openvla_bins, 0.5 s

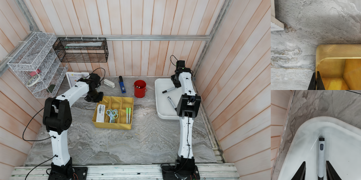R 320 -49 1076, 12 25 96, 40 87 -28, 36. L -264 81 977, 3 48 88, 100 5 -6, 3. Camera 878, 0 -64 -77

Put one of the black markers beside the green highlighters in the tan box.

128 148 156 121 126 127 98 128 128 128 128 128 128 0
